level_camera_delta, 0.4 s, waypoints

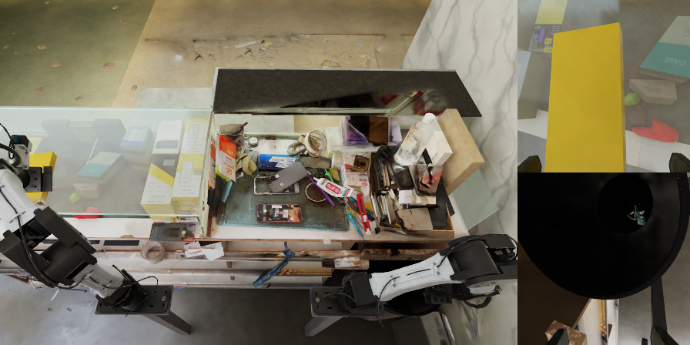R 578 1046 249, -1 95 30, -1 30 -95, 59. L -639 701 452, -32 78 53, 95 26 18, 92. Camera 938, 1 83 56, 100 -1 0

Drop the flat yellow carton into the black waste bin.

R500500500500500500501 L498496505502501501501
